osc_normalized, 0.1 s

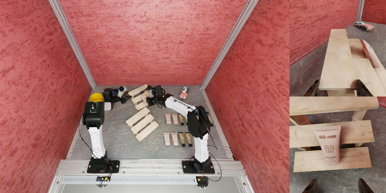R 464 -2 125, 54 35 -76, 51 -86 -3, 58. L 525 180 118, 54 -81 -20, -83 -55 -1, 51. Camera -120 50 894, 63 -1 -78, 0 -100 1

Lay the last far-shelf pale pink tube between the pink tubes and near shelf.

[0.011, 0.011, -0.001, 0.003, -0.008, 0.005, -0.26, 0.000, 0.000, 0.000, 0.000, 0.000, 0.000, 0.08]
